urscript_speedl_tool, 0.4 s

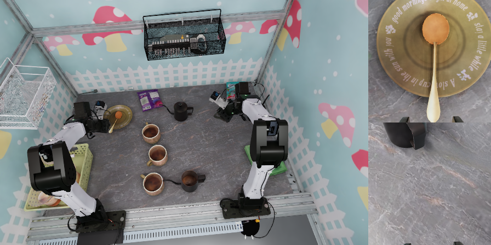R 154 816 588, -52 78 35, 55 -1 84, 36. L -415 840 544, 8 82 57, 99 1 -16, 35. Camera 933, -2 84 55, 100 2 0

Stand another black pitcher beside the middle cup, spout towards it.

speedl(in_tool([0.110, 0.015, 0.086, 0.28, 0.01, -0.37]), a=5) # right
rq_move(157) # right
speedl(in_tool([0.000, 0.000, 0.000, 0.00, 0.00, 0.00]), a=5) # left
rq_move(157) # left
